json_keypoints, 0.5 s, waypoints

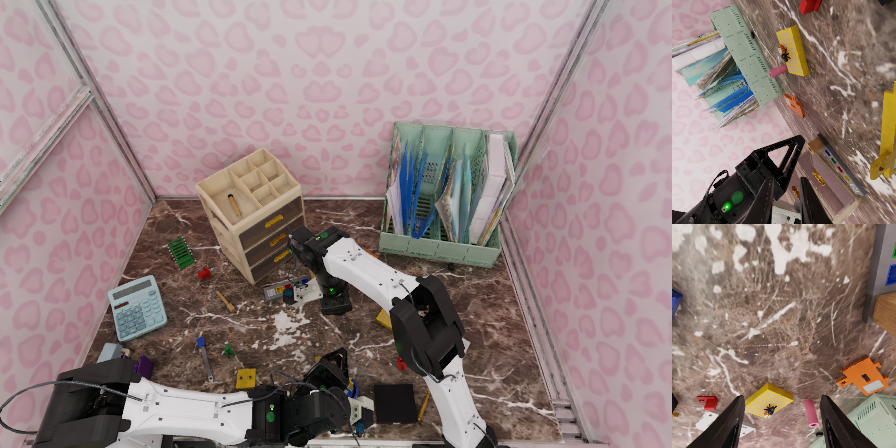R 322 -47 100, 8 -13 -99, 99 14 6, 61. L 170 -51 146, 81 -39 -44, -20 52 -83, 21. Camera -103 -57 912, 63 2 -77, 1 -100 -1
{"right": {"points": [312.2, -31.0, 218.2, 281.8, -52.6, 97.1, 362.2, -41.1, 102.2]}, "left": {"points": [71.9, -4.7, 197.9, 165.5, -40.2, 128.5, 173.6, -61.9, 162.8]}}

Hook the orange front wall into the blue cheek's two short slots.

{"right": {"points": [371.0, -42.0, 204.9, 355.3, -85.2, 86.8, 422.7, -38.6, 89.2]}, "left": {"points": [70.4, -20.0, 202.2, 171.8, -42.4, 138.5, 176.3, -70.6, 169.4]}}
